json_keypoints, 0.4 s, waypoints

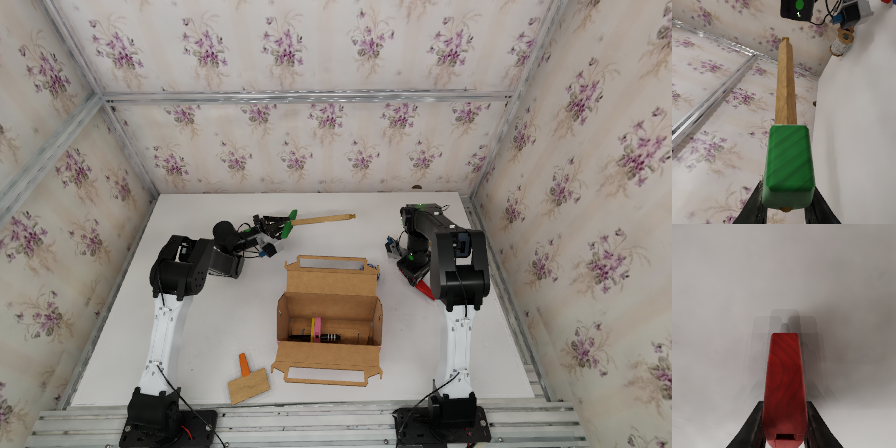R 373 -306 16, -20 -11 -97, 64 -77 -5, 26. L 522 76 103, 36 -92 13, -27 -23 -94, 26. Camera -141 -57 885, 65 -1 -76, -1 -100 1
{"right": {"points": [397.1, -293.5, 133.4, 358.7, -288.5, 17.5, 387.7, -323.7, 15.4]}, "left": {"points": [478.1, 186.5, 87.8, 515.4, 70.4, 81.7, 527.6, 81.1, 124.6]}}

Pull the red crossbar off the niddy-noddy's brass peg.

{"right": {"points": [397.0, -295.5, 132.3, 364.7, -304.8, 16.6, 377.4, -320.2, 16.0]}, "left": {"points": [478.1, 186.6, 87.7, 519.1, 73.5, 93.8, 524.4, 78.2, 112.5]}}
